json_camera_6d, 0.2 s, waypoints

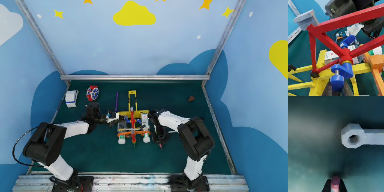R 103 298 855, 5 81 58, 98 -14 11, 10. L -127 139 843, 95 3 31, 8 94 -33, 15. Camera 871, 0 -63 -78
{"right": {"position": [0.103, 0.298, 0.855], "rotation": [-0.172, -0.565, 0.807, 0.984, -0.141, 0.111], "gripper": 0.010}, "left": {"position": [-0.127, 0.139, 0.843], "rotation": [0.304, -0.338, -0.891, 0.078, 0.941, -0.331], "gripper": 0.015}}

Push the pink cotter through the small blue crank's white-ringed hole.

{"right": {"position": [0.085, 0.277, 0.825], "rotation": [-0.260, -0.585, 0.768, 0.965, -0.139, 0.220], "gripper": 0.000}, "left": {"position": [-0.127, 0.139, 0.843], "rotation": [0.303, -0.339, -0.891, 0.078, 0.940, -0.331], "gripper": 0.000}}
